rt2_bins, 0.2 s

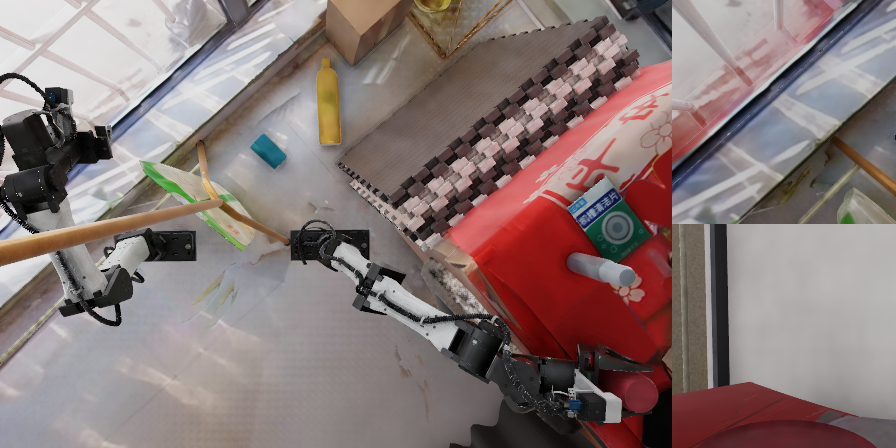R -140 -672 98, -1 -92 40, -100 1 -1, 58. L 271 274 -268, 47 -1 -88, 0 -100 1, 93. Camera 158 -199 852, -7 -3 -100, 0 -100 3

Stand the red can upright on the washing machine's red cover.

0 128 128 128 128 128 128 1 128 128 128 128 128 128 0
